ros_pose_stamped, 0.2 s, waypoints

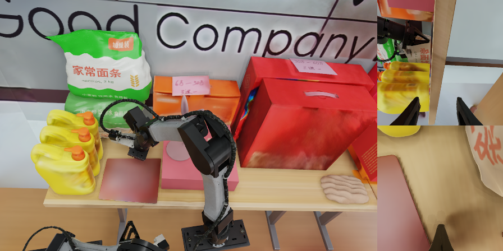R 346 5 25, 33 25 -91, 90 -38 22, 0. L 69 35 -9, 100 -3 -8, -8 -8 -99, 49. Camera -250 1 878, 62 -20 -76, -18 -98 11
right_pose: {position: {x: 0.3456, y: 0.0053, z: 0.0253}, orientation: {x: -0.804, y: -0.556, z: -0.212, w: 0.009}}
right_gripper: {position: 0.0000}
left_pose: {position: {x: 0.0693, y: 0.0348, z: -0.0094}, orientation: {x: -0.533, y: 0.505, z: -0.506, w: 0.453}}
left_gripper: {position: 0.0486}

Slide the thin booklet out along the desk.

right_pose: {position: {x: 0.3442, y: 0.0101, z: 0.0226}, orientation: {x: -0.800, y: -0.562, z: -0.210, w: 0.017}}
left_pose: {position: {x: 0.0696, y: 0.0400, z: 0.0048}, orientation: {x: -0.509, y: 0.508, z: -0.490, w: 0.492}}
left_gripper: {position: 0.0480}
